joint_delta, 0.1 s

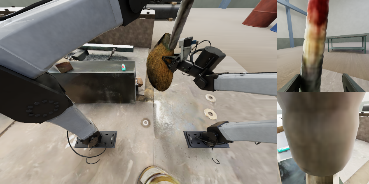R joints 21 80 39 43 -27 2, 366 -80 373, 67 74 3, 75 -67 -1, 26. L joints -44 98 110 8 20 -4, 320 -93 667, 40 -86 31, -90 -43 -5, 67. Camera -47 69 602, 60 0 -80, 0 -100 0

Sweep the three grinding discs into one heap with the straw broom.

R503499494496473477474 L500504500498504526503
